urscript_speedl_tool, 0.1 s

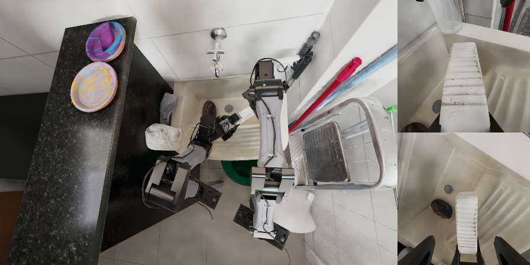R 59 738 281, -8 97 21, 49 22 -84, 73. L -28 820 242, 68 52 52, 52 16 -84, 38. Camera 876, -23 95 23, 97 23 0

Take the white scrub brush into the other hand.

speedl(in_tool([0.000, 0.000, 0.000, -0.03, -0.01, 0.01]), a=5) # right
rq_move(54) # right
speedl(in_tool([0.000, 0.000, 0.000, 0.02, 0.03, -0.01]), a=5) # left
rq_move(255) # left
